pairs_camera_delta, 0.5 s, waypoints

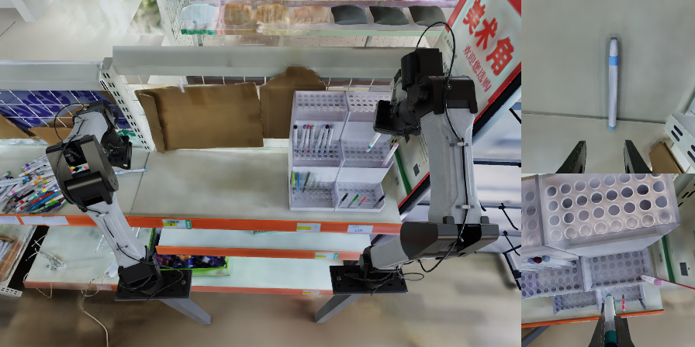R 308 -118 727, 2 7 100, 98 17 -3, 9. L -457 -36 995, -3 46 88, -14 -88 46, 34. Camera 888, -1 -54 -84

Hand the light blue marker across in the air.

R: position x=+36 y=+2 z=+35 rotation rx=-1.7 ry=+2.7 rz=-4.8 grip=-9 | L: position x=-20 y=+0 z=+11 rotation rx=-1.1 ry=-2.5 rz=+1.5 grip=+1
